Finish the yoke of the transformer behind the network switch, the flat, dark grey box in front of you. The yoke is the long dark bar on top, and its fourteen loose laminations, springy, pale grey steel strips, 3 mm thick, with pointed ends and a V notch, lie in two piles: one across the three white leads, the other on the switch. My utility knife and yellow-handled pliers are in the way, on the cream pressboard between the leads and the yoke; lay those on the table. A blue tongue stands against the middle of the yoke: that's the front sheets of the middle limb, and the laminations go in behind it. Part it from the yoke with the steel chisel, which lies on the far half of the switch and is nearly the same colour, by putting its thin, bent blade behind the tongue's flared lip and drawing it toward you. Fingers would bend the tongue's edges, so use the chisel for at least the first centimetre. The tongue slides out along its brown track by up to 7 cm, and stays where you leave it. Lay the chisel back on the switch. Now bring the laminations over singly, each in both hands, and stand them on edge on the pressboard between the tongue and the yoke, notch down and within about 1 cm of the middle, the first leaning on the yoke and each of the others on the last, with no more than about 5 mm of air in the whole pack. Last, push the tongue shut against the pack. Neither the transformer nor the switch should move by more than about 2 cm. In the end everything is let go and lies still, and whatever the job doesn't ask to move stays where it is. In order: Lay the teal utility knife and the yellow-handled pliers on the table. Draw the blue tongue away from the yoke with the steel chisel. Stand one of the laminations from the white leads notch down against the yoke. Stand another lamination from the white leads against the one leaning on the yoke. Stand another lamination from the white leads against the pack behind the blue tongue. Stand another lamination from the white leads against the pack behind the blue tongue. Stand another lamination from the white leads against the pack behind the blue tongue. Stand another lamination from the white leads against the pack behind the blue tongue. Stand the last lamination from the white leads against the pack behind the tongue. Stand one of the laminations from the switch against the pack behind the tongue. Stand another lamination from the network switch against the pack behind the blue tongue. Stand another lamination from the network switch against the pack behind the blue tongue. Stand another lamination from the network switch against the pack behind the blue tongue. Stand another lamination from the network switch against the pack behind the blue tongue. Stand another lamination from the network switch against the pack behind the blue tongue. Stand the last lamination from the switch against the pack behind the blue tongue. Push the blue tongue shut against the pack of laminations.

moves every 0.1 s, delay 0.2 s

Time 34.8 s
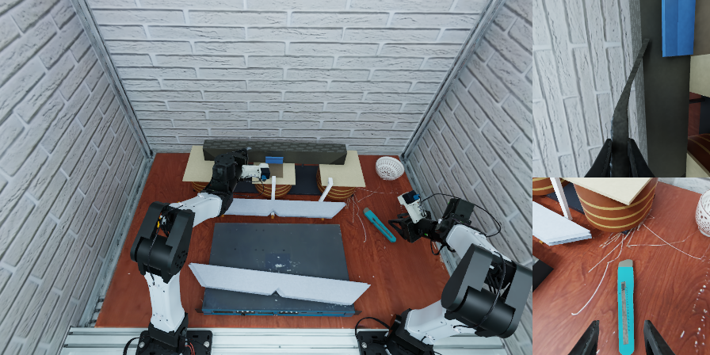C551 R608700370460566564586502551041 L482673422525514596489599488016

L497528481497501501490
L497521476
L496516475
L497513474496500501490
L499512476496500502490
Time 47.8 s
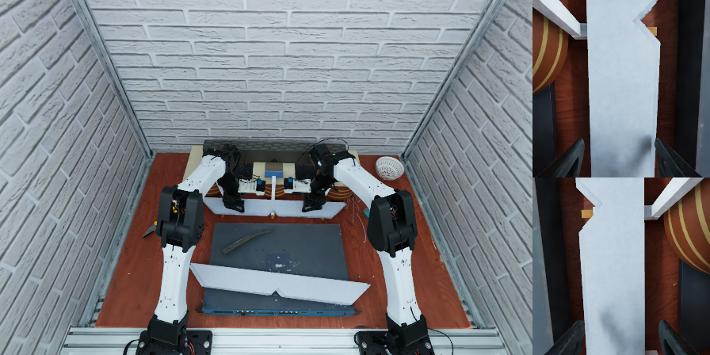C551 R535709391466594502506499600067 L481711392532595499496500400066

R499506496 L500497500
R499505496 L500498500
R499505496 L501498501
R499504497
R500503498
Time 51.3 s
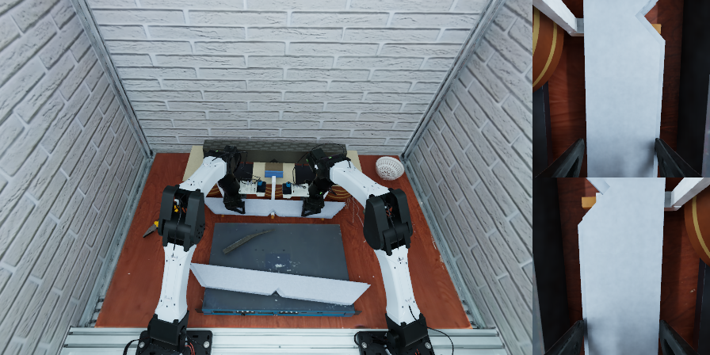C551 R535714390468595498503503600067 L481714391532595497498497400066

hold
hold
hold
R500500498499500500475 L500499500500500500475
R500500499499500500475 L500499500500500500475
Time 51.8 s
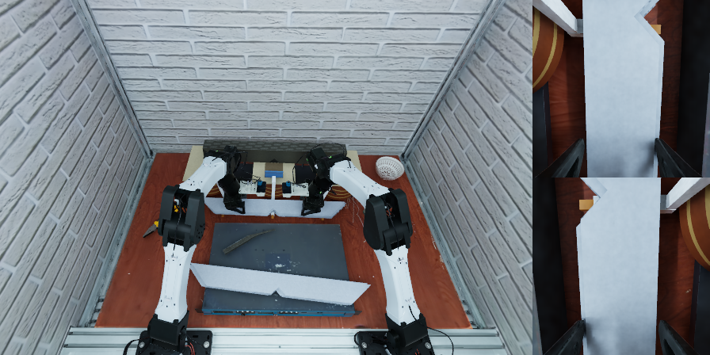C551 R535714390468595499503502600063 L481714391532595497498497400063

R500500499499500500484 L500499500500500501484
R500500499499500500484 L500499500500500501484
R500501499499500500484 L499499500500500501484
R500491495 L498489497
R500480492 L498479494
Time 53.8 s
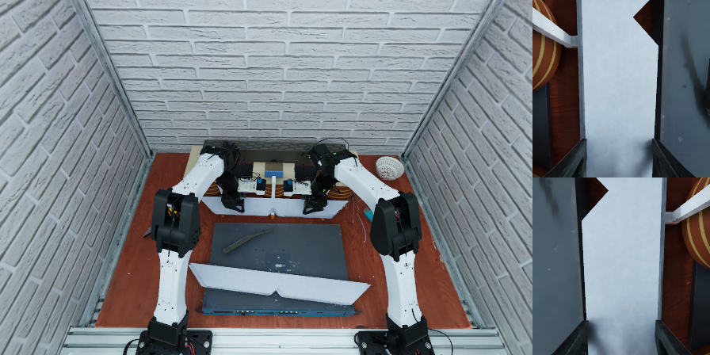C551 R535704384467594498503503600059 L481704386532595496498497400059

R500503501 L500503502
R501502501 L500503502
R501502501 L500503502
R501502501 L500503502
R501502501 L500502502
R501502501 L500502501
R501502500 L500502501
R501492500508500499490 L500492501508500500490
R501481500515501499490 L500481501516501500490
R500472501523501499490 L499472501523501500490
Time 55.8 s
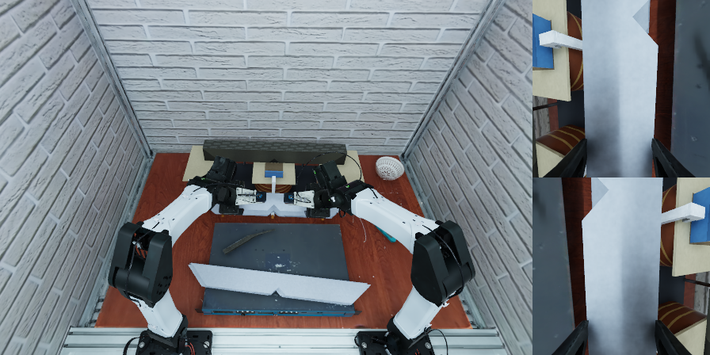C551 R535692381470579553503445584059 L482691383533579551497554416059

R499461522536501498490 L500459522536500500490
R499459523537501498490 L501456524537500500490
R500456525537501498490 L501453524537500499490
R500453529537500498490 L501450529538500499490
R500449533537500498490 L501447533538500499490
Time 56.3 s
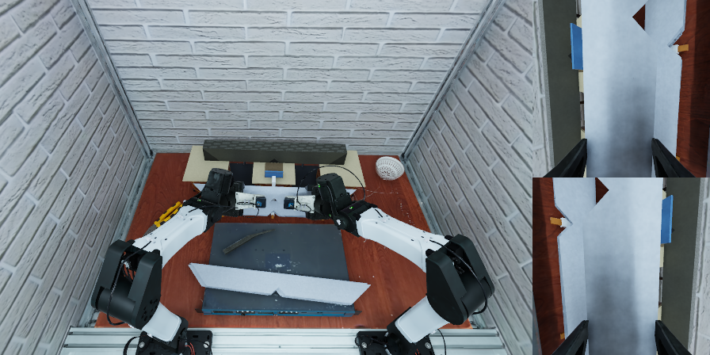C551 R535687385471561574503423564059 L482686386534561572498577436059

R500450542534500498490 L501447542535500499490
R500455549530500498490 L502452548531500499490
R498464551526499498490 L502461551526500500490
R498470554520499499490 L502466553520500500490
R497470554517498499490 L501466554517500500490
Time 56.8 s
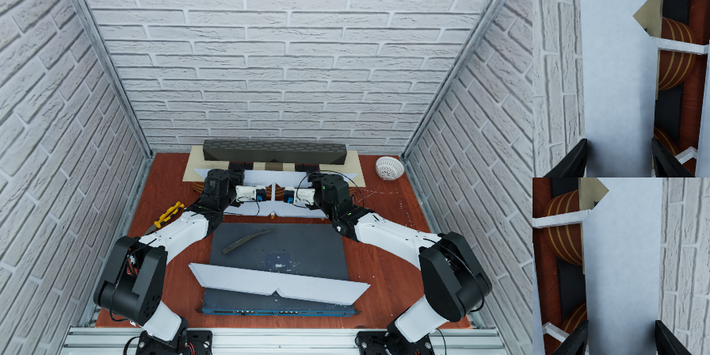C551 R535678397473537589502408539059 L482678399533537587499592461059

R497473554514498499490 L501469554514501500490
R497478539511498499490 L500474539511501500490
R497488537508497500490 L501484537509502500490
R497494539507497500490 L501491538507502500490
R497498546507498500490 L501494545507502500490
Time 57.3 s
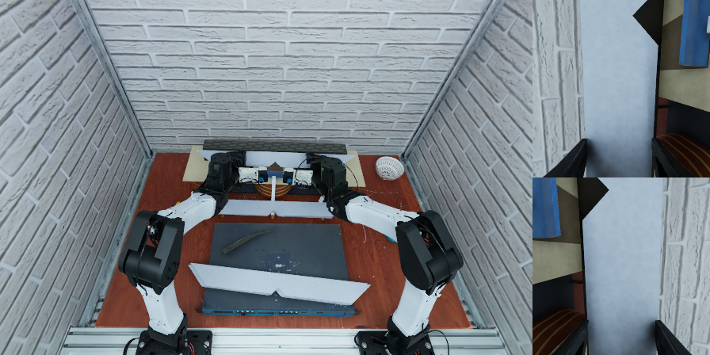C551 R536675414473530592502405531059 L482674415532530590499595469059

R497511537506498500490 L501507536507502500490
R496517525506498500490 L501514524506502500490
R496517516506498500490 L500513516507502500490
R497513514507498500490 L500509513508502500490
R497509512508498500490 L500505511508502500490
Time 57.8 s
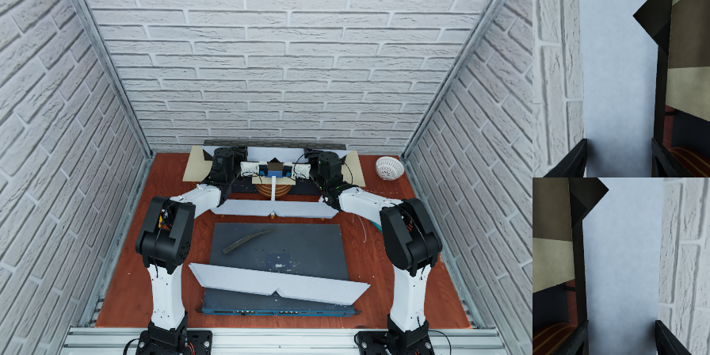C551 R536684425473531591501405532059 L483683427532531590499595468059

R497507510508498500490 L501503509508502500490
R497506509507497500490 L501503507507502500490
R497506507506497500490 L501502506507502500490
R497503506506498500490 L501500505506502500490
R496503506506498500490 L500500506506502500490
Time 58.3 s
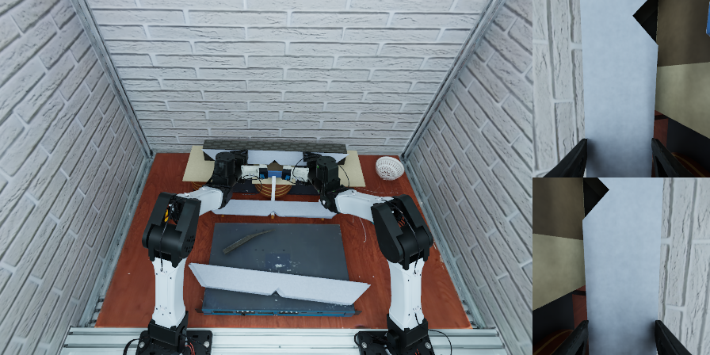C551 R536689427473529592501405530059 L483688429532529590499595470059

R498504507505498500490 L500501507506502500490
R499506509505498500490 L500502508506502500490
R498506509505498500490 L500503508505502500490
R497503508505498500490 L501499507506502501490
R497501506505498500490 L501497506505502501490
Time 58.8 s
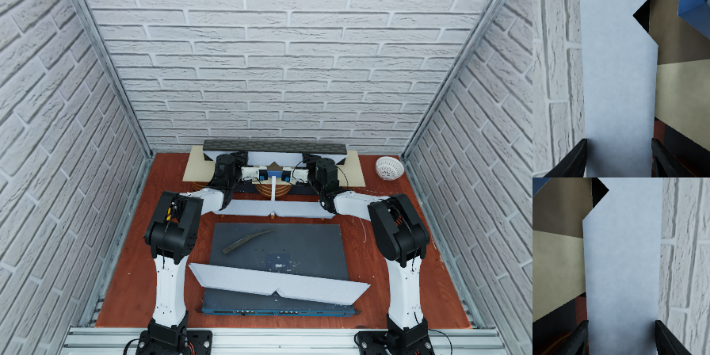C551 R536691428473528592501404529059 L483691430532528590499596471059

R497501506504498500490 L500497506504501500490
R497501505504498500490 L500498505504501500490
R497501505504498499490 L500497505504501500490
R497501505504498499490 L500498505504501500490
R497500505503498499490 L500498505503501500490
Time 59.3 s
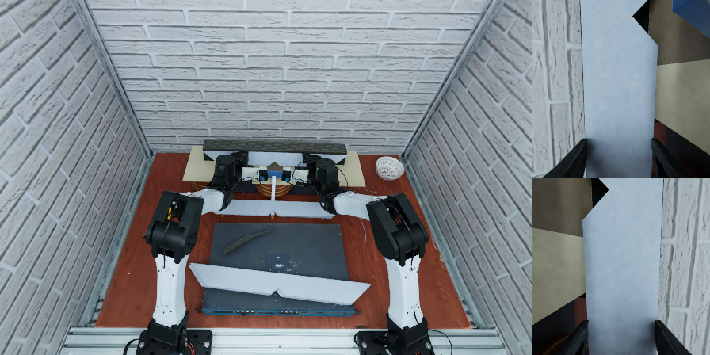C551 R536692428473526593501404528059 L483690430532527591499596472059

R498500503 L500498503
R499500502 L501498502
L501498501
L501498501
L501498500
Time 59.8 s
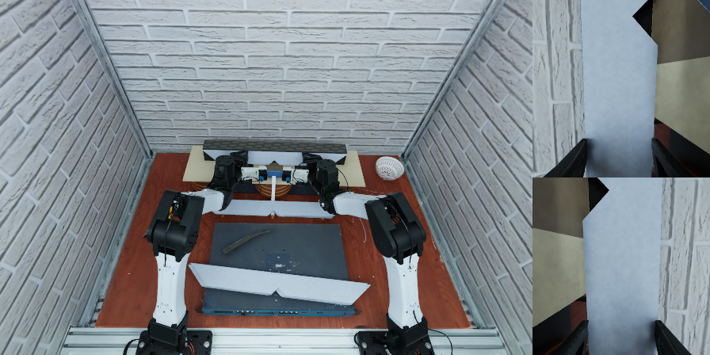C551 R536692430471524593501403526059 L483690431533525591499597474059

L501498500
L501498500
L501498500
L501498500
L501498500
hold
R500500500500500500530 L501498499501501500530
R500500500500500500530 L501498499501501500530
R500500500500500501523 L500498499500500500522
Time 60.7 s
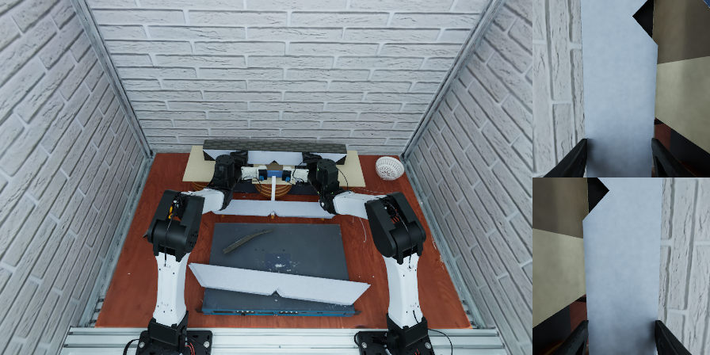C551 R536692430471524593499403525076 L483690431533525591498597474076

hold
R500497500
R500498500
R500492487498501503500 L497495487498499500500
R499486474495501503500 L496491474496499500500
R499483466488501502500 L496487466488499500500
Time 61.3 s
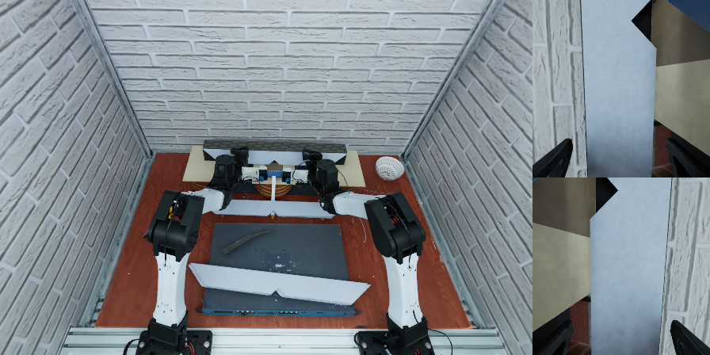C551 R536692430471525592499403526088 L483690431534525591498597474088

R497471464483500503500 L497480465482499500500
R498466467480500504500 L497480468478499500500
R500474467477501503500 L499490467473499500500
R500487466474501502500 L500503466470499500500
R499499462471500502500 L500512462468500500500
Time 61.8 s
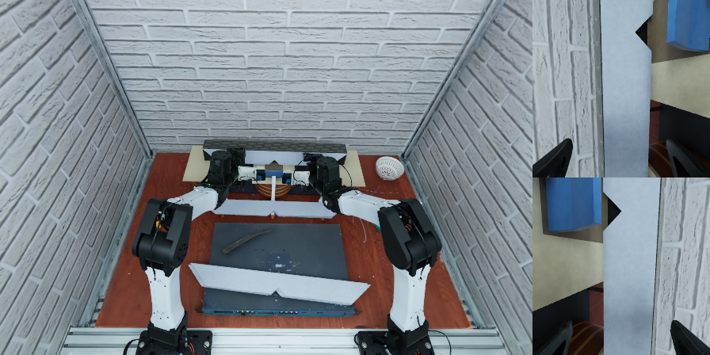C551 R536686419472544585501411546088 L481682420533542584497590456088

R498506459469499502500 L501518458467500500500
R498506457469499502500 L501518456467500500500
R498504456470499503500 L502516456468500500500
R498504454471499503500 L502514455468501500500
R498506453471499503500 L502515454468501500500
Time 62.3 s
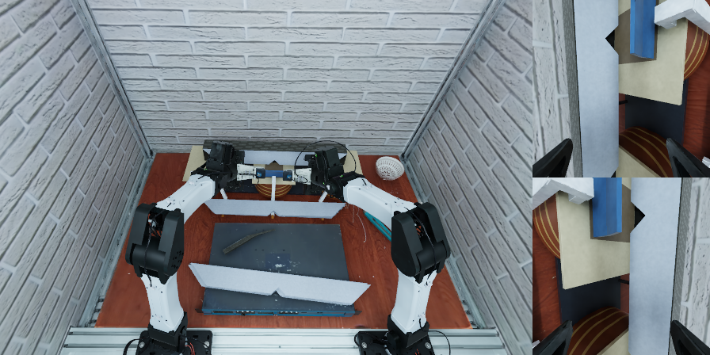C551 R536689410473568568502430571088 L480685411531567567497572430088

R497507453470499503500 L501518454468501499500
R497510455470499503500 L501526454466500500500
R497515457469499503500 L502533455465500500500
R497528459467498502491 L501540459464500501491
R499535460465498502491 L501542460464500500491
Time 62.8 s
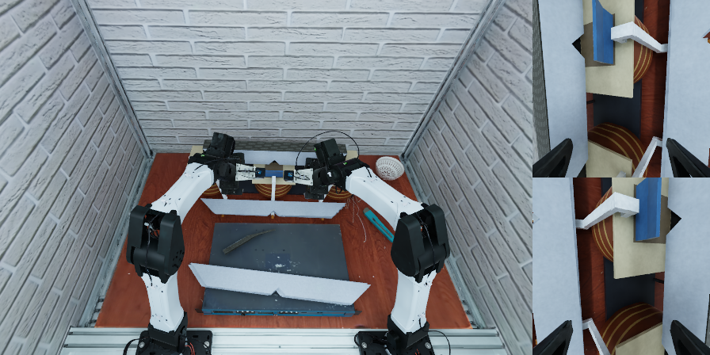C551 R535689398470585543504456590086 L481687399532585542497545411086

R501539468467499502482 L501544467466500500482
R501537474471499502487 L502544473470499499487
R502532479475499502492 L502540478473499499492
R502520482482500502500 L500529481480499499500
R501514484487499502500 L499523484485499499500
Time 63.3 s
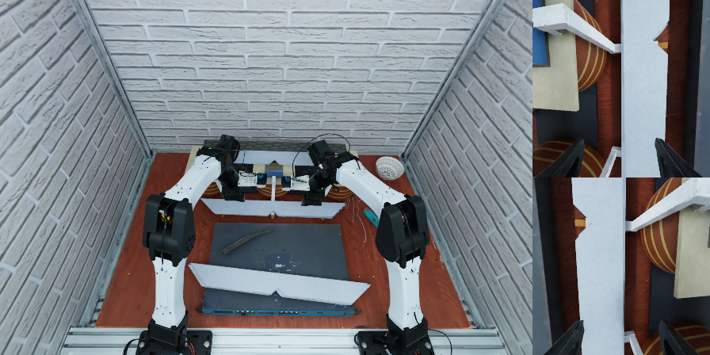C551 R534703392469594514502486599067 L482701393532594514496516401066

R500510485491499503500 L498519486489499499500
R500510489492499503500 L499520488490499499500
R501513490493499502500 L499522489490499499500
R501515490493500501500 L498523488491499499500
R501515490493499501500 L498522488491499499500
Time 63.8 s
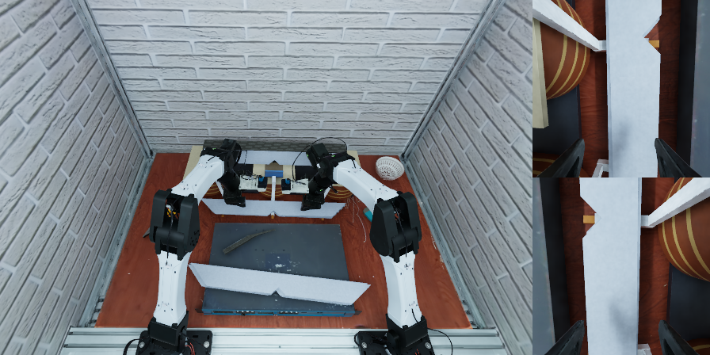C551 R534706391468594509503492600067 L482704393532594509496511401066

R501514489493499501500 L498522488491499499500
R501516489493499501500 L498522489491499499500
R502513489494499501500 L498522489491499500500
R502510489494499501500 L498519488492499500500
R502508489494499501500 L498517487492499500500
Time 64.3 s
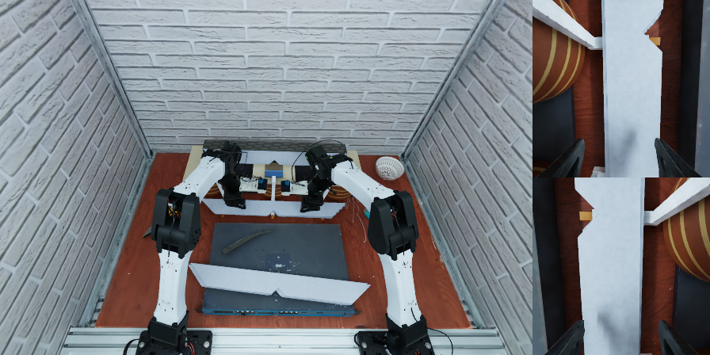C551 R533710391468595507503493600067 L482707393532594508496510401066

R502507489494499501500 L498515487492499500500
R502507489494500501500 L498514488492499500500
R502506489495499501500 L498513488492499500500
R502505489495500501500 L498512488493499500500
R502504491496499500500 L498510490494499500500
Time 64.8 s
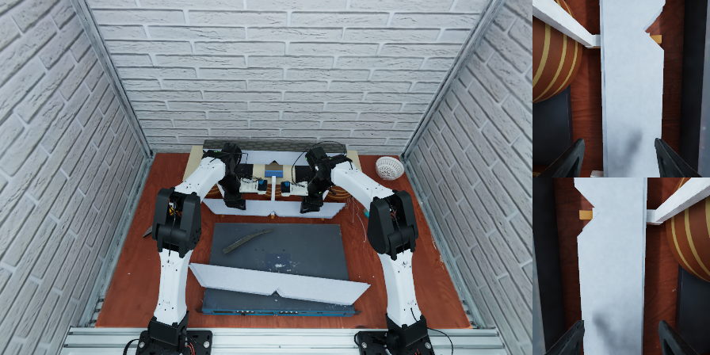C551 R534711390467594505503495600067 L482709392532595506496507400066

R501500495 L499505493496499500500
R500499497 L500501498
hold
hold
hold
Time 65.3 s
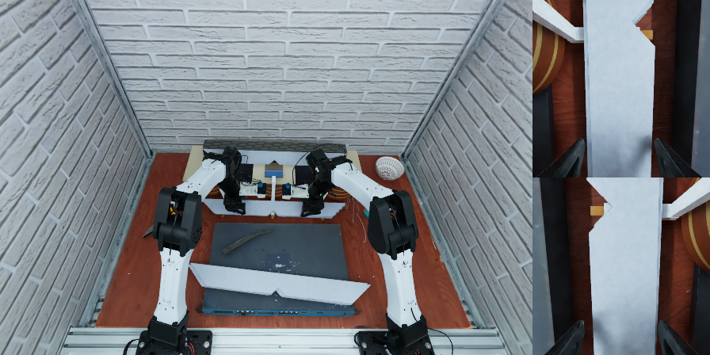C551 R534712388467595502502499600067 L482712390532595502497503400066

R500499501 L500498501
R500498502 L500498502
R500499502 L500498502
R500499502 L500498502
R500499502 L500498502
R500499502 L500498502
R500498503 L500499501501499499500
R500498505501498500500 L500499500501498499500
R500499505
R501501502
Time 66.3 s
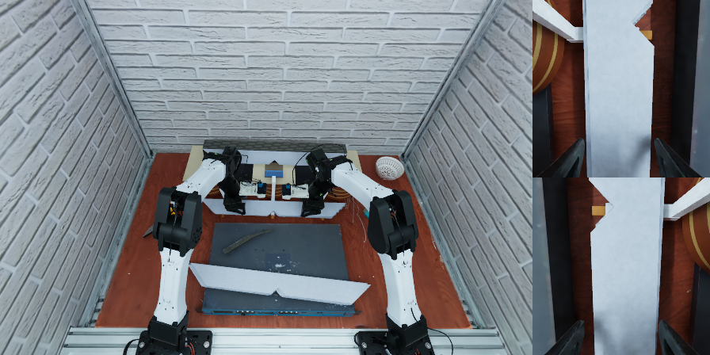C551 R534711389467594503501498600067 L482711390532595502498503400066

R501503499
R501502499 L500498499
R500502499 L500496500
R500502499 L500495500
L500495500
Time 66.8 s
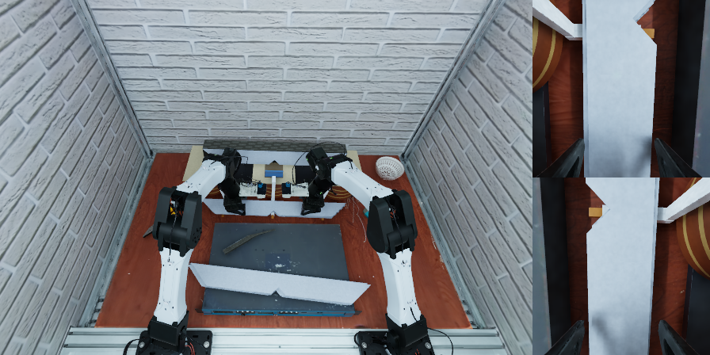C551 R534711389467594502500498600067 L482713389532595501499502400066

L500495500
L500494501
L500495501
L500497501
hold
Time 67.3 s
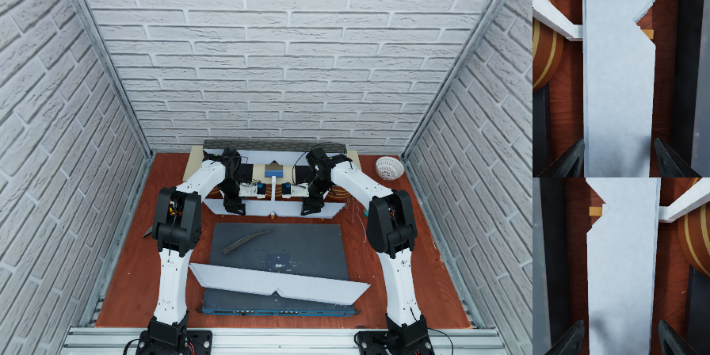C551 R534711389467595502500498600067 L482712389533594502499503400066

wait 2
R501503500 L500502501
R501505499498500500500 L500505501499500501500
R501508498 L500508501
R501511498497500499500 L500511500498500501500
R501507499 L500511500
R500504499 L500511500
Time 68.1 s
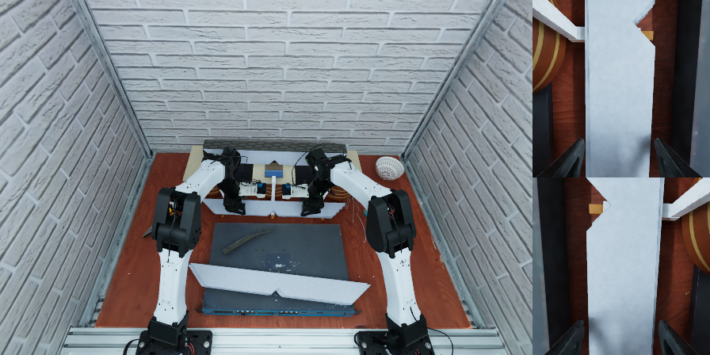C551 R534713389468595500500500600067 L482712389533594503499503400066

L500511500
L500511500
L500511500
L500511499
L500509499
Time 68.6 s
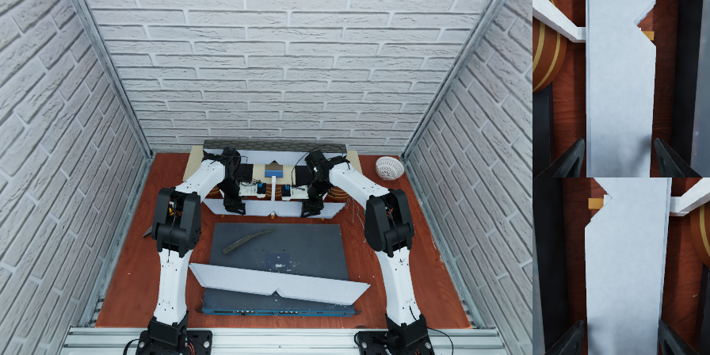C551 R534715388468595499500501600067 L482712390533594503499503400066

L500504500
hold
hold
hold
R500499501500500501476 L500500500500500501476
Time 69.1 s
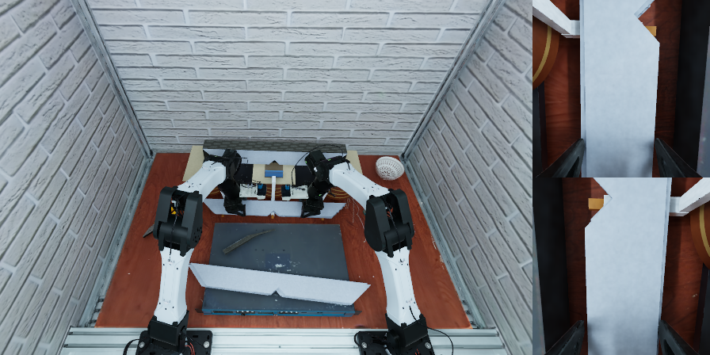C551 R534715388468595499500501600067 L482714389532595501499501400066

R500499501500500501476 L500500500500500501476
R500500500500500500484 L500500500500500501484
R500500500500500500484 L500500500500500501484
R500500500500500500484 L500500500500500501484
R500489497 L499489497
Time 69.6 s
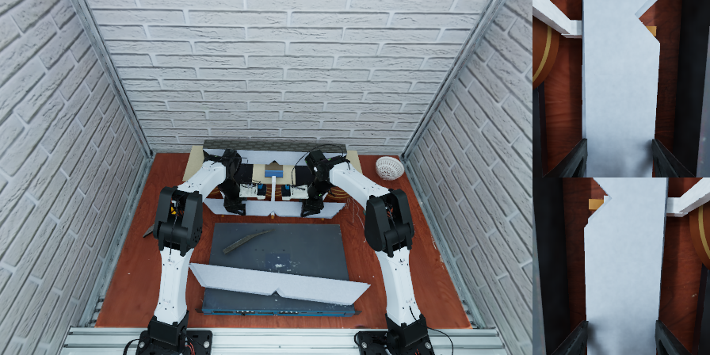C551 R534714388468595499500501600059 L482714389532595501499501400059

R500478494 L499478494
R500471486 L498471486
R501466479 L498466479
R502469482 L498469481
R502474486 L497474485
R501482492 L497483491
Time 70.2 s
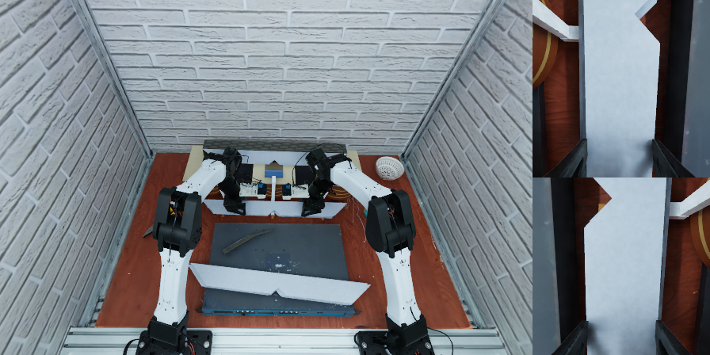C551 R535709385468595498500502600059 L482708386532595500500500400059

R501490493 L497490493
R501491493 L497491493
R501491494 L497491493
R501490496 L497491495
R501490498 L498491497
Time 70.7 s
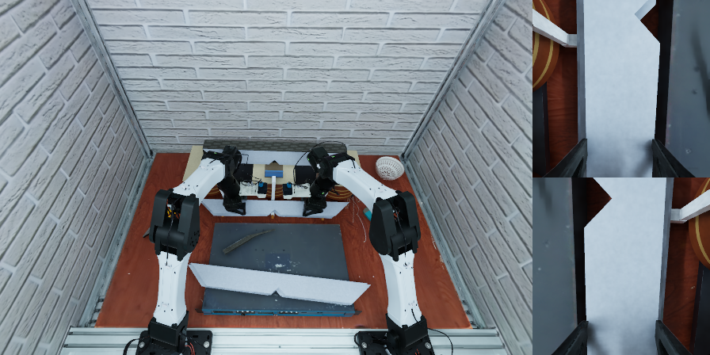C551 R534707384468595498500502600059 L482707385532595500500500400059

R502494500 L499494499
R502499500
R502502501 L499502500
R502503501 L499503500
R501503502 L499503500
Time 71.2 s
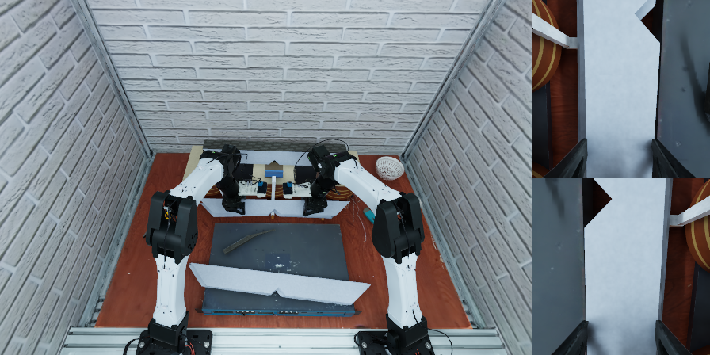C551 R534704383468595499500501600059 L482704384532595501500501400059

R501503501 L499503500
R501502501 L499502501
R501502502 L499502501
R501502502 L499502501
R501502501 L499502501
R500502501
R500509505 L499509505
R500515509 L500515509
R500519511 L500519511
R499522512 L500522512
R499521513 L500519513
R499517513 L500515512
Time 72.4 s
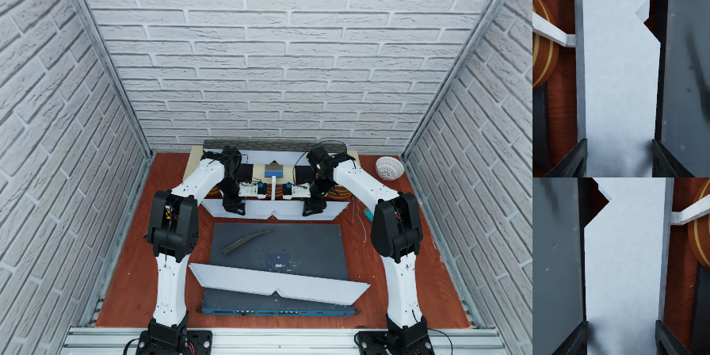C551 R534707384469595499500501600059 L482708385531595500499501400059

R499514513 L500512513
R499512513 L500511513
R499513513 L500511513
R499513513 L500511512
R499511511 L500509510
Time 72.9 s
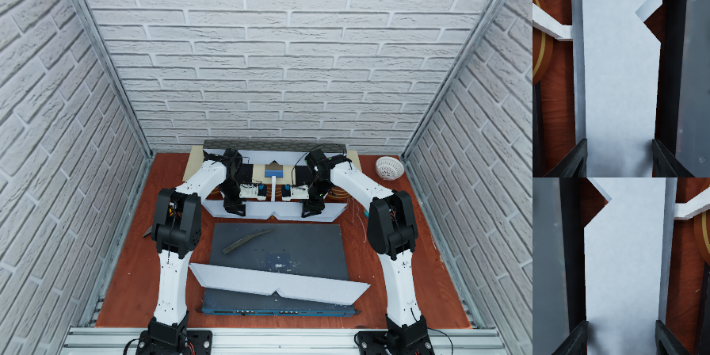C551 R534712386469595499501502600059 L482712387530595500499500400059

R500508509 L500506509
R500506508 L501504508
R500506508 L501504507
R500506507 L500504507
R500506507 L500505506
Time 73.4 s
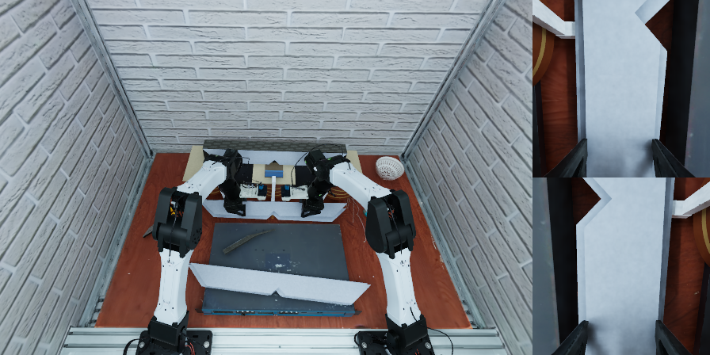C551 R534713387469595499500501600059 L482713388531595500499501400059

R500505506 L500504505
R499504503 L500502503
hold
hold
hold
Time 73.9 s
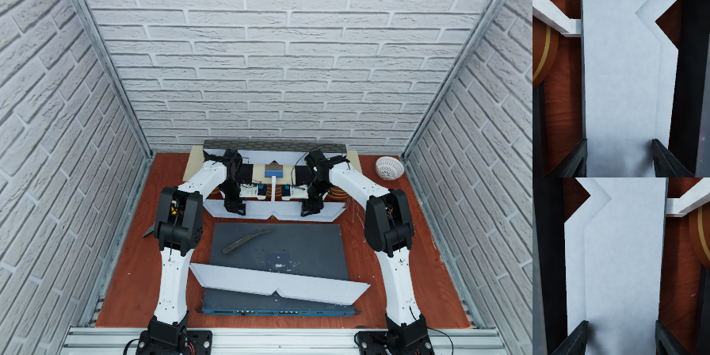C551 R534714389469595500500500600059 L482714390531595501499502400059

hold
R500500499500500500518 L501500499499500499518
R500500498500500500518 L501500499499500499518
R500500498500500500515 L501500499500500499515
R498500498 L503500499
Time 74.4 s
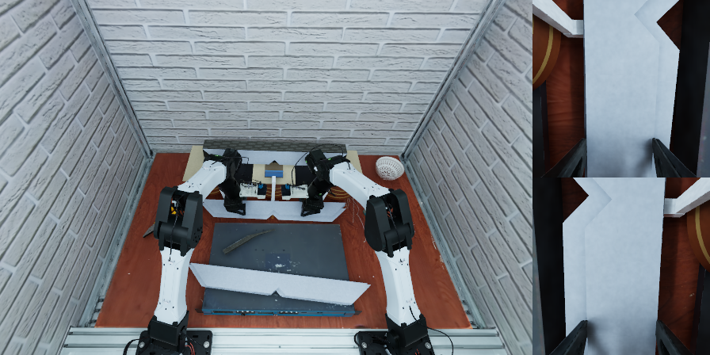C551 R535714389468595500501500600075 L481714390531595501500501400075

R497500497 L504500498
R498500498 L504500498
R499494499 L504494498
R500489499501500501500 L504488498
R500484500 L503483498501501499500
R499479500503500501500 L503477499502500499500
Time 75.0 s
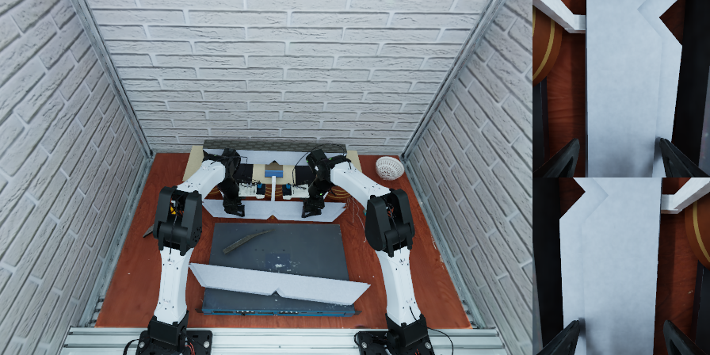C551 R535714389468595500501501600075 L481714390531595501500501400075

R498482500503500501491 L503482500503500499490
R498486501503500502491 L503487501503500499490
R499489501503500502494 L502491500503500499494
R499491501503500502500 L503494500503500499500
R498491501503500502500 L502494500503500499500
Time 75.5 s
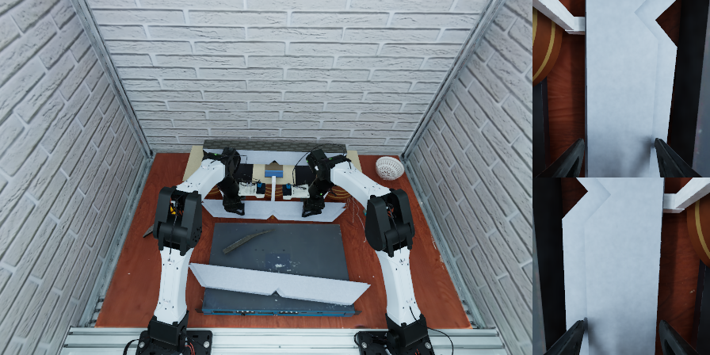C551 R535714389468595499501501600067 L481713390531595501500501400066

R498489501503500502500 L502492500503500499500
R498489501503500501500 L503490501503500499500
R498489501503500501500 L503489501503500499500
R499489501503500502500 L502489500
R499489502503500501500 L502489500
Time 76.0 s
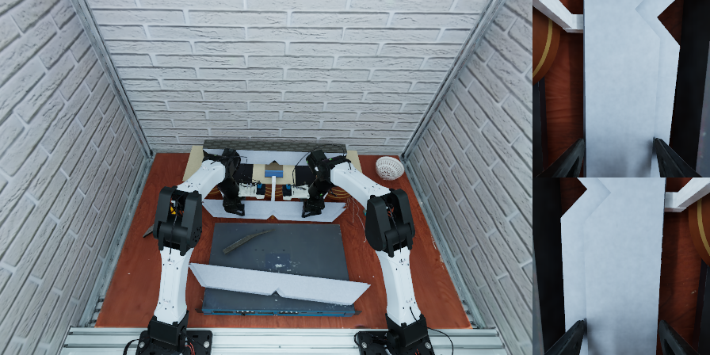C551 R535715389468595499501501600067 L481714390531595501500501400066

R499489502 L502490500
R499491501 L502493501
R499493501 L501498500
R499495501
R499498501
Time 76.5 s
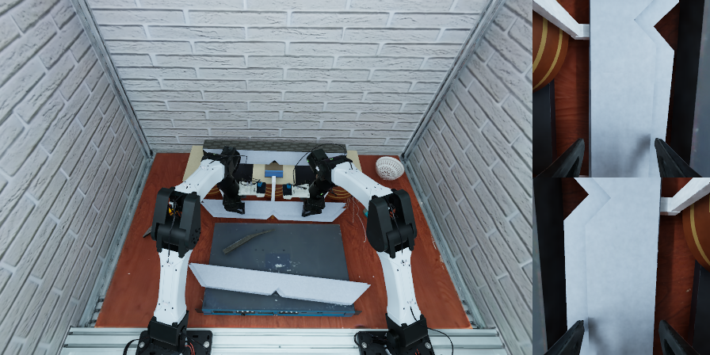C551 R535712389468595502501499600067 L481711390532595503500504400066

hold
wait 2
R499500502498500500500 L500502502497500500500
R499500503496500500500 L500502503495500500500
R500502502495500500500 L500502504496500500500
R501512497494500499500 L499507502496500500500
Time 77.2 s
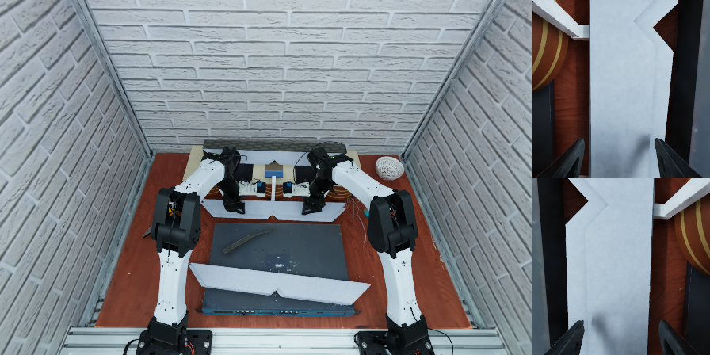C551 R534707391466594505501495600067 L482709391533594504500504400066

R503522492492500499500 L498513497494501501500
R503523492492500499500 L498514497495501501500
R503522493493500499500 L499513498495501501500
R502520494494500499500 L499512499496500501500
R501512495496500500500 L499510500497500501500
